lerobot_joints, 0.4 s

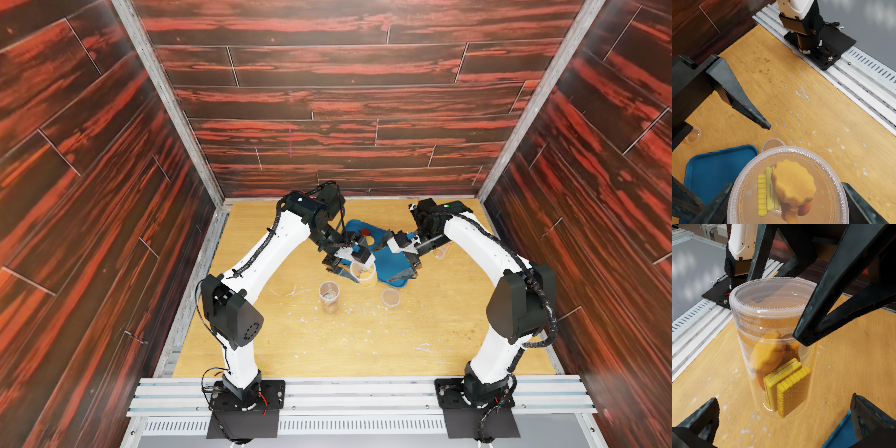R joints 16 103 92 -80 -66 -103, 271 -66 242, -27 87 -41, 92 37 16, 90. L joints -34 106 112 -83 49 94, 238 -5 276, -30 -70 -65, -77 58 -26, 66. Camera -112 56 881, 64 1 -77, -1 -100 -1
{"right_j1.pos": 16.2, "right_j2.pos": 103.1, "right_j3.pos": 91.6, "right_j4.pos": -80.4, "right_j5.pos": -66.2, "right_j6.pos": -102.9, "right_grip.pos": 97, "left_j1.pos": -34.1, "left_j2.pos": 106.3, "left_j3.pos": 111.8, "left_j4.pos": -83.3, "left_j5.pos": 48.7, "left_j6.pos": 94.3, "left_grip.pos": 72}

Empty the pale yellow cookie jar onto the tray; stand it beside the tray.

{"right_j1.pos": 16.5, "right_j2.pos": 103.4, "right_j3.pos": 92.0, "right_j4.pos": -81.8, "right_j5.pos": -66.2, "right_j6.pos": -103.2, "right_grip.pos": 98, "left_j1.pos": -34.1, "left_j2.pos": 106.3, "left_j3.pos": 111.9, "left_j4.pos": -83.3, "left_j5.pos": 48.7, "left_j6.pos": 94.3, "left_grip.pos": 28}
